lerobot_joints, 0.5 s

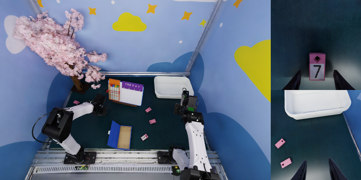R joints -10 55 55 -49 1 1, 266 -357 213, 65 -13 -75, -21 -98 -1, 38. L joints -18 97 52 -27 -6 -18, 331 219 21, 33 1 -94, 2 -100 0, 57. Camera -135 -51 894, 63 -1 -78, 0 -100 1
{"right_j1.pos": -10.0, "right_j2.pos": 54.5, "right_j3.pos": 54.8, "right_j4.pos": -49.2, "right_j5.pos": 1.0, "right_j6.pos": 0.8, "right_grip.pos": 39, "left_j1.pos": -18.1, "left_j2.pos": 97.1, "left_j3.pos": 52.0, "left_j4.pos": -27.3, "left_j5.pos": -6.0, "left_j6.pos": -18.3, "left_grip.pos": 60}

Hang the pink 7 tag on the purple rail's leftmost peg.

{"right_j1.pos": -10.0, "right_j2.pos": 54.5, "right_j3.pos": 54.8, "right_j4.pos": -49.2, "right_j5.pos": 1.0, "right_j6.pos": 0.8, "right_grip.pos": 40, "left_j1.pos": -17.8, "left_j2.pos": 97.1, "left_j3.pos": 50.9, "left_j4.pos": -25.0, "left_j5.pos": -5.6, "left_j6.pos": -17.2, "left_grip.pos": 60}
